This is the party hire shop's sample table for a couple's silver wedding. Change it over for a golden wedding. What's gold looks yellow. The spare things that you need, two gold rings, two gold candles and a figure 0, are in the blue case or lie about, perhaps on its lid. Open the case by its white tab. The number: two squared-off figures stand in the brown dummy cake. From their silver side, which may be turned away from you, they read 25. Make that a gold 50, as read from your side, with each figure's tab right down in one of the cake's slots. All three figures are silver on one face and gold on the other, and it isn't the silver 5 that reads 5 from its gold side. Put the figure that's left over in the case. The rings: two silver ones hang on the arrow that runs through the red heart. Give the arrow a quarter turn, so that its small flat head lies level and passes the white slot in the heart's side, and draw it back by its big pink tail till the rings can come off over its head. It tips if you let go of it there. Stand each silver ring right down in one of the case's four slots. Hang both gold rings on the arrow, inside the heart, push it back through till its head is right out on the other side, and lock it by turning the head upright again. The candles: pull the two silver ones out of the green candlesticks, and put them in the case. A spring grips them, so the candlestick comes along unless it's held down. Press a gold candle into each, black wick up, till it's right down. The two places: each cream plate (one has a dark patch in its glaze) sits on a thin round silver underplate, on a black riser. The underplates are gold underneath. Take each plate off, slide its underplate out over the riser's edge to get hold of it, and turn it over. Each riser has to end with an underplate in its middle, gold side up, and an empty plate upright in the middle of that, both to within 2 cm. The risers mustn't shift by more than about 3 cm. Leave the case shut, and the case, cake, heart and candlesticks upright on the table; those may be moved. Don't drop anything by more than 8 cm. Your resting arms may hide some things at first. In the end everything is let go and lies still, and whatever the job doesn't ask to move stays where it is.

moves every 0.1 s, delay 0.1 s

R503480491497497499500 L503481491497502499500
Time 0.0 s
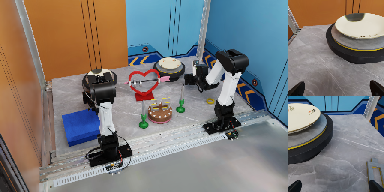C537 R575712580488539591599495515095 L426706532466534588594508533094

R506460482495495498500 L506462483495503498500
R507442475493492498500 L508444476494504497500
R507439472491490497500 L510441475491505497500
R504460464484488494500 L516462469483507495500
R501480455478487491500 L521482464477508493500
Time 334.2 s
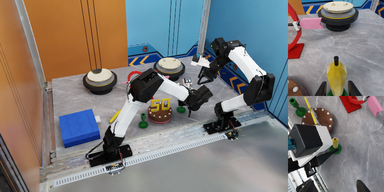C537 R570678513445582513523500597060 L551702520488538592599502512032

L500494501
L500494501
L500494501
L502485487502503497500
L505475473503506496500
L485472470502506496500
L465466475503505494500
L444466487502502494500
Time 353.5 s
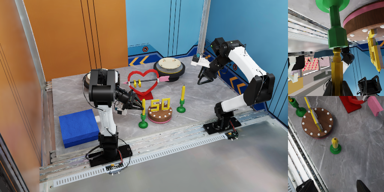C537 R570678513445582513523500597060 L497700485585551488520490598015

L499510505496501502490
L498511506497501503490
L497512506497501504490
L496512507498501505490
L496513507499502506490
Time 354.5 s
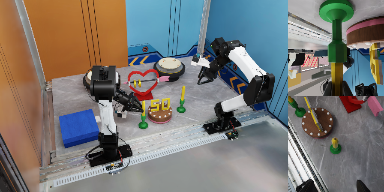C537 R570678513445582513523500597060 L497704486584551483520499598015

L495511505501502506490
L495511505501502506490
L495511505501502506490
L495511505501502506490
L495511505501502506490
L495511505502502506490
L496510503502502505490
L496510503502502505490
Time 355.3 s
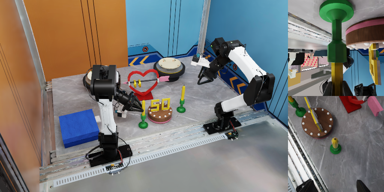C537 R570678513445582513523500597060 L497704487584551483520500598015

L496510503502502505490
L496510502502502505490
L496510502503502505490
L496510502503502505490
R495506521508496497500 L498505501501501502490
R490511542516493494500 L500500500500500500490
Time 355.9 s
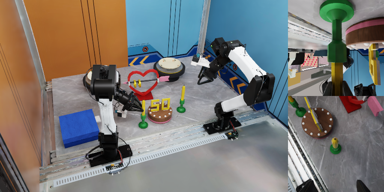C537 R569678514445582514523499597060 L497704487584551482520501598015

R485515561523490490500 L500500500500500500522
R484516571527490488500 L500500500500500500522
R485512577531490488488 L500500500500500500518
R486509579533490488488 L502498500
R486507579534490487484 L489486503505494498500
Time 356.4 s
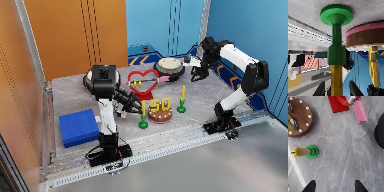C537 R564686536454585526508475596049 L496705487583553482521500598036

R484507579533490486490 L476474505510489498500
R484510578532491486486 L468473513525497502500
R485511578532492486491 L470478516537510507500
R486513576531493486493 L474488522545523513500
R486514575531493486500 L473495526549530516500
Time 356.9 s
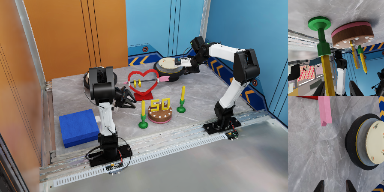C537 R558694563463580547489446584030 L485700495579561501521471594036

R487514567528494488500 L471498528551534520500
R488513560525496489500 L469501531551536522500
R491507547521497492500 L468502533551539525500
R493503537518498494500 L467502536552540528500
R496499527514499496500 L467501539551541530500
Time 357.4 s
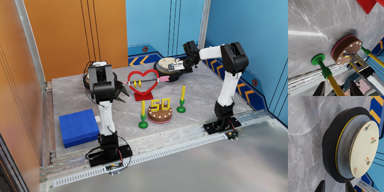C537 R554702582469573561476432569029 L472700508563577513564440547036

R497500520511500497500 L466500541550542533500
R499501514507500497500 L464498544548542536496
R499502511505500497500 L463497546547543538500
R500502508504500498500 L462496548544543541495
R500501507504501498500 L462494550542542543500
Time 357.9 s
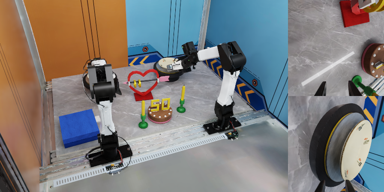C537 R554702587470569566474428564029 L460702521539587531592466480031

R501500506504501499500 L462493551539541545500
R501501505503501499500 L462493551536540547500
R501502504 L462495549532539549500
R501502504 L462497548529537551500
R501502504 L463496547525535552500
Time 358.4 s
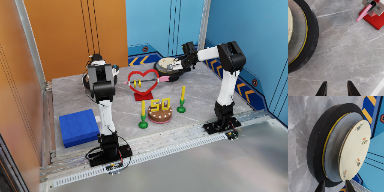C537 R554702587470568567474427563029 L447701537511584552572529437030

R501503504 L464493547523533553500
R501502504 L470490542519527546500
R501502504 L477489536515522539500
R501503504 L485488528512516528500
R501503504 L491488522510512520500
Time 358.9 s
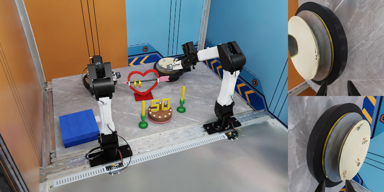C537 R553702587470568567474427563029 L435702549487574566524567430030

R501502504 L496490515508508513500
R502503504 L500492511507506507500
R501503504 L503494509505505504500
R501503504 L504495507505504502500
R501503504 L505495507505503501500
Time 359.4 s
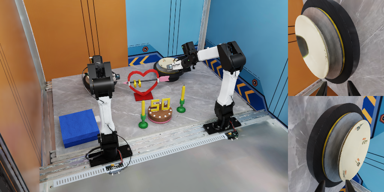C537 R553702587470568567474427563029 L434701550483571568516570431030

R501503504 L505495507505503500500
R501503504 L505496507504503500500
R501503503 L505496506504503500500
R501502502 L506496506504503500500
L506495506504503500500
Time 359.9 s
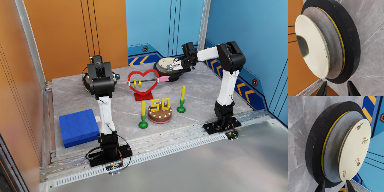C537 R554702588471568568474426562029 L434701551483571569515571431030

L505495506504503500500
L505495506504503500500
L506495506504503500500
L506495506504503500500
L505496506504503500500
L506496506504503500500
L506495506504503500500
L506495506504503500500
L506495506504503500500
L506495506504503500500
L506495506504503500500
L505496506504503500500
L504497504503503499500
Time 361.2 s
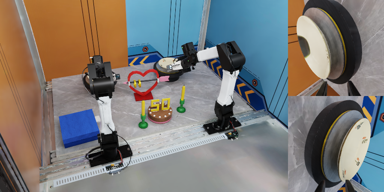C537 R554702588471567568473426562029 L434700551483569570514572432030

L503498503502502499500
L503498502
L503499502
L503499501
R496503506 L503502510502502499500
R493505511500500499500 L504504516503502499500
R493503512 L504505517503502499500
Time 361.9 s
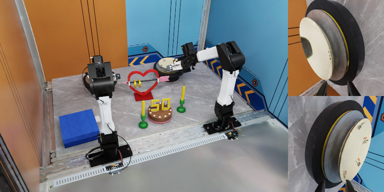C537 R553705588472569567473428563029 L435702553484569571514572432030

R493496515 L503501519503502499500
R493490516504500501500 L500494520504501499500
R493490516504500501500 L499491521505501500500
R495491513503500501500 L500491517505501500500
R495492511 L500492514504501499500
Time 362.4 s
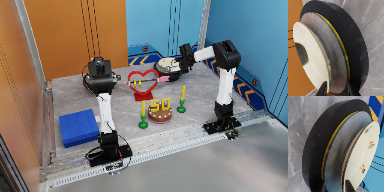C537 R552707592473570566472428564029 L435705557484569570513572432030

R495493512 L499493514504501499500
R495495513 L499493516504501499500
R495496513 L500495516503501499500
R496497510 L500495515503501499500
R498497507 L500496511503501499500
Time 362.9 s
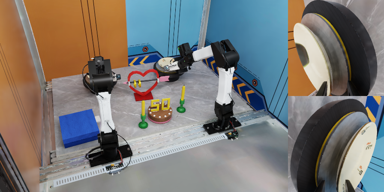C537 R550707595472568567472427562029 L434706560484569571513573433030

R499497505 L500496508503501499500
R500497504 L501496507
R500497504 L501495507
R500497503 L502495507
R500497503 L501495507
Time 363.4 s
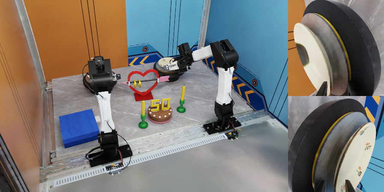C537 R550707596472568568472427562029 L434706560484568571513573433030

R500498503 L501495507
R500498502 L501495507
R501498502 L502496507
R501497502 L502496507
R501498501 L501496507
R501498501 L501496506
R501498502 L501496506
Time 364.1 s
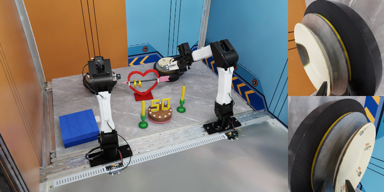C537 R550707596472568568472427562029 L434706561484568572513573433030

R501498502 L501495505
R501497502 L501496505
R501497502 L502496506
R501497502 L502496506
R501498501 L501496505
R501498502 L501496505
R501498501 L501496505
R501498501 L502496506
R501498501 L501496505
R501498501 L501496505
R501498501 L501496505
R501498501 L502495506
R505492492 L504490495
R509487482501501501500 L505485485
R511484474 L505483484
R513483468 L504480486
R510485474 L503481492
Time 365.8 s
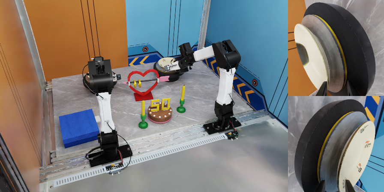C537 R552704591472567568472426561029 L435703559485567573513574434030

R507491479500501502500 L502488492
R504498485 L502491492
R503501488 L502491493
R501500491 L503490494
R501499492 L502490494
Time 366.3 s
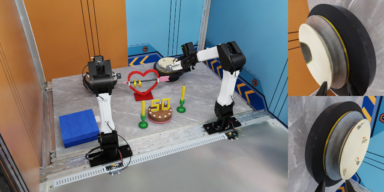C537 R554702588472567569472426561029 L435703558485567572513574434030

R501498492 L502490494
R501498492 L502490494
R501498492 L502489494
R501498492 L502489494
R501498492 L502489494
R500498494 L502489494
R500498497 L501489494
L501491495
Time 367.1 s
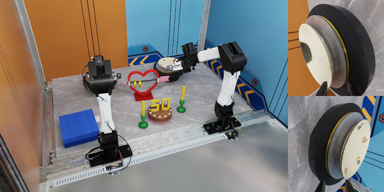C537 R554701586471567569474426561029 L435701558485567573513574434030

L501496497
L501502497
L501503497
L501502497
L501502498
L501502498
L501502498
L501502498
L501502498
L500502498
L500502498
L500501498
L501501498
R497502508 L499503505
R494504516500500499500 L497504511
R492505522 L496506515
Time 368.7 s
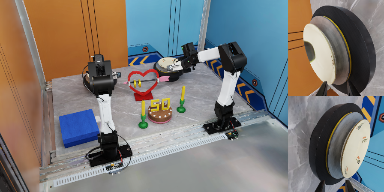C537 R554701586471567568474426562029 L436700557486567573512575435030

R491506526 L496507518
R494505521 L496508515
R494504519 L497507514
R494503518 L497506514
R493502518 L496505514
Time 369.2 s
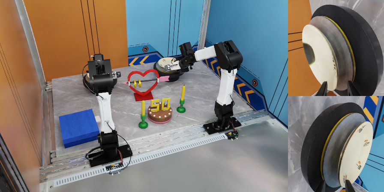C537 R551704591472568567473427563029 L435702561486567573513574434030

R494503518 L496506514
R494502518 L496505515
R494502518 L496505515
R494502517 L496504514
R496501515 L497503512
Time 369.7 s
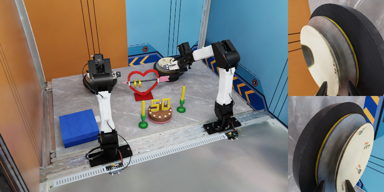C537 R550706594472569567473427563029 L435703563486568572513573433030

R497500513 L497502510
R497499512 L497501510
R497499511 L497501510
R498499511 L498501509
R498500511 L498501509
R498500511 L498502509
R498500511 L497502509
R498500511 L498502509
R498500511 L498502509
R498500511 L497502509
R498500509 L497502509
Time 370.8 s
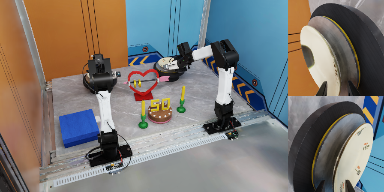C537 R549706596472568568474427563029 L435703563486568572513573433030

R498500505 L498502509
R498499502 L498502509
R498499501 L498502509
L498502509
L497502509
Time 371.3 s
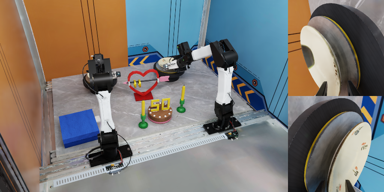C537 R549705597472567569473426561029 L434703564486568572513574433030

L498501507
L499500504
L499499503
L499499503
L499499503
L499499503
L499499503
L499499503
R500501499499500499472 L499499503501499500471
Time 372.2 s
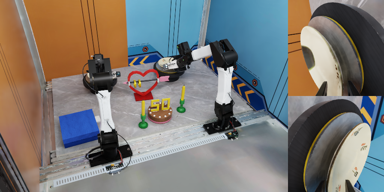C537 R549705597471567569473426561029 L434704565486567573513574434030

R500501499499500499472 L499500502500499500471
R500500499500500499490 L499500502500499500490
L498497503
L498497502
L498496503
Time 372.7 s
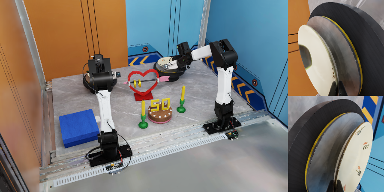C537 R549706597472568568473426562005 L434705565486568572513573433004

L499496503
L499497502
R502499500 L498497502
R502499500 L498497502
R501485500 L498484502
R501472500 L498471502
R516472495500505500497 L486470494502497501497
R531475491502510501497 L474471487504495501497
R550480485503515502497 L457478473504492501497
R564484481504519502497 L445479464505491502497
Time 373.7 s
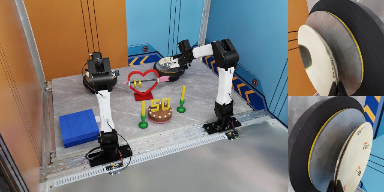C537 R558703593478571567475429566005 L426703560483571568518570431004

R570488480504520502497 L441482459505492503497
R570490480504518502497 L444483461505494503497
R567494481505516503497 L447486464506497503497
R565499481505514503497 L449488466506498504497
R554512485506510502497 L453499469507500504497
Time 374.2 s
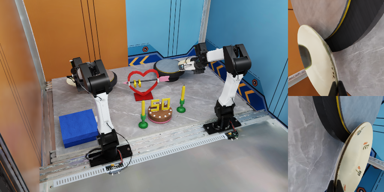C537 R585705583494572569490431572005 L403704545476572565527569433004

R542520490507505502497 L456510472507501505497
R522521497508501502497 L470517483507503505497
R509515503509498502497 L480522495507504505497
R498508511511497502497 L491522504506505505497
R496508513510497502497 L496519507506505504497
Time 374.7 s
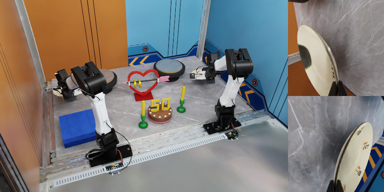C537 R597718577499573568495432573005 L391716534474572564529569434004

R496511511509498502497 L497514508507504505497
R497513510508499502497 L495512509507503505497
R498512509508499502497 L495512508506502505497
R498510509508499502497 L495512507506502504497
R498507507507499502497 L496507506506501504497
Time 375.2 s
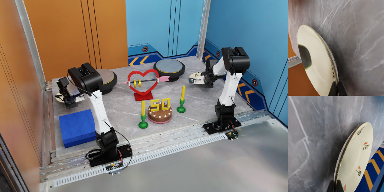C537 R597726580497571571495429570005 L391726535475571566527571435004

R498508503505499501497 L497504504505501504497
R499506500 L498502502503501503497
R499504498
R499504496
R499503496
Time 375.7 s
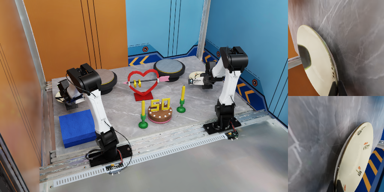C537 R597727581497568574495426567005 L390726537473568568525573437004

R499503496
R499503496
R499503496
R499503496
R499503496
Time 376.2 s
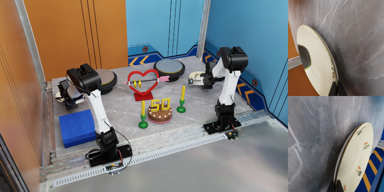C537 R597727581497567574495426567005 L390726537473567569524574437004

R499503497
R499502497
R500502498
R500502498
R499502498
R499502498
R500502498
R500502498
R500502498
R499502498
R499502498
R500502498
R500502498
R500502498
R500502498
R499502498
R499502497498500500515 L501501499500500499515
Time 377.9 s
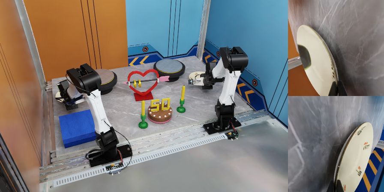C537 R597728581496567574495426567005 L390726537473567569524574437004

R499502497498500500515 L500500498500499499515
R499502497498500500512 L501501498500500500512
R500502497
R500491485502500500500 L506489488501499501500
R501479473505500501500 L510476478502498502500
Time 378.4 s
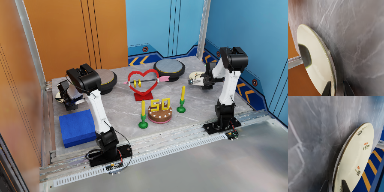C537 R597727579496567575495425566018 L391727534473567569524574437018

R484470486504495500500 L522465496502500501500
R466464510502490500500 L530458520501502501500
R450467527497486499500 L536459541500504500500
R447470531494484498500 L541461548498504498500
R448474528492484497500 L537460545497501497500
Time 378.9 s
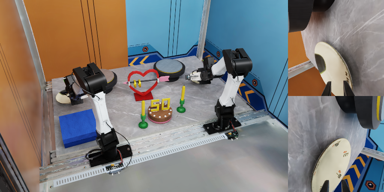C537 R584712585486561578487421560018 L403715543478565572518576437018

R449479524491484497500 L535460542496500497500
R448482522490483496493 L535465540495499497493
R447483522490483496493 L536473539494499497493
R445486523490482496495 L539485540492500497495
R443490524490481496500 L540492541491501497500
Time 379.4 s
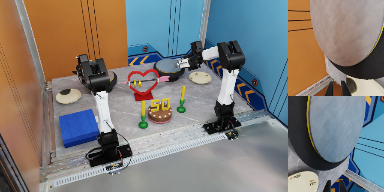C537 R563700601471565571472424558012 L419698564483565575513576437011

R446500522490482496500 L535500540491500498500
R449509521490483496500 L530505539492499498500
R464518513491489496500 L516512529493498499500
R475521509492493496500 L504515521493497499500
R486518502493497497500 L496513511494496499500
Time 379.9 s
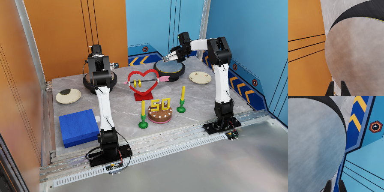C537 R545701613462570561460428557011 L432700581489570571511572431011

R490511502495498498500 L494507508496495499500
R493505500496499499500 L496502503498496500500
R494502498497499499500 L496498501499496500500
R495502497 L497498500499496500500
R495503497 L497498500499497500500
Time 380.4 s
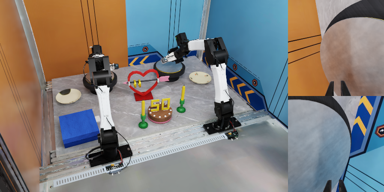C537 R544703614462571559459430558011 L431702583488571569512570430011

R495503497 L497497501499497500500
R495503497 L497497501499497500500
R495503497 L497497501499497500500
R495503497 L497498501499497500500
R495503497 L497499500499497500500
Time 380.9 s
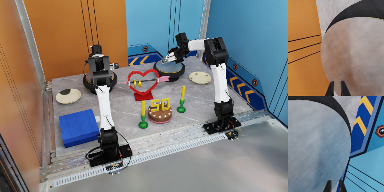C537 R544703614462572559459430558011 L431702583488571569512570430011

R495503497 L497499500499497500500
R496502497 L497499501499497500500
R497502498 L497499501499497500500
R499501499 L497498501499497500500
L497498501499497500500
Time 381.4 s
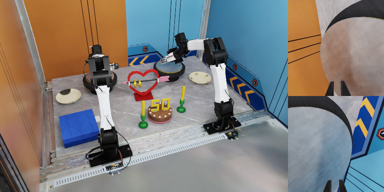C537 R543703614462573557458431559011 L431702583488572569512570429011

L497498501500497500500
L497498501500497500500
L497498501500497500500
L497499501499497500500
L497499501499497500500
L497498501500497500500
L497498501500497500500
L497498501500497500500
L497498500500497500500
L498498501500497500500
L498498501
R499508499 L498506501
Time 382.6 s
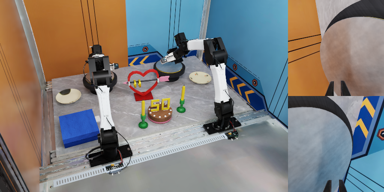C537 R543703614462573557457432559011 L431702583488572569513570429011

R497515499 L498513501
R499521496498500499500 L499519498497497500500
R501526493495500498500 L500526494494498499500
R502521493495501498500 L500520494495498499500
R502514495497501499500 L500514495496498499500
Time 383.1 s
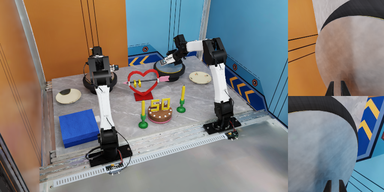C537 R542708613462575555456433561011 L431707583488573567513568428011

R507510488496501498500 L502509487495498499500
R512509482494501497500 L504507478493498499500
R516509476493501496500 L506508469490498498500
R521508470491501495500 L508509461487498498500
R524508466490501494500 L509509456486498497500
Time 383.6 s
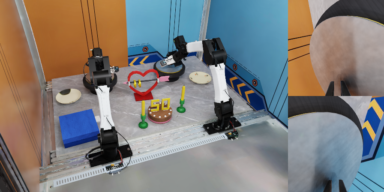C537 R543709611463576554456435561011 L431707579488574566514567427010

R526508465490501493500 L509509454485498497500
R526509465490500493500 L509509453484499497500
R526509465490500492500 L509509453484499497500
R523509472491500493500 L508509462487499498500
R519508479493501494500 L506509470489499498500
